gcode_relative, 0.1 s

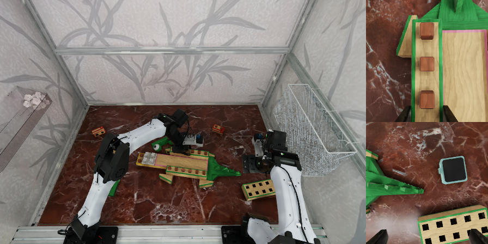R 230 -347 171, 42 0 -91, 0 -100 0, 82. L 351 -83 81, -8 -50 -86, -99 16 -1, 31. Camera -130 -57 876, 64 0 -77, 0 -100 -1

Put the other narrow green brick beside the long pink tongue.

T1 G91 G1 X0.0 Y0.0 Z0.0 A0.0 B0.0 C0.0 S81.9
T2 G91 G1 X0.0 Y-0.2 Z1.2 A-0.1 B-0.1 C0.4 S0.0
